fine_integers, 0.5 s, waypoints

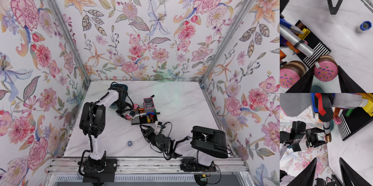R 199 48 112, 71 68 -20, -11 -17 -98, 55. L 305 146 95, -18 -40 -90, -77 63 -12, 58. Camera -124 71 882, 63 -1 -77, 0 -100 1
19884,4762,11152,-16876,6733,-6119,5475,30494,14611,9500,11479,-25189,4164,5803

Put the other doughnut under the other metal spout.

19898,4731,11139,-16911,6728,-6103,5470,30305,14015,9953,11525,-25089,4495,5578
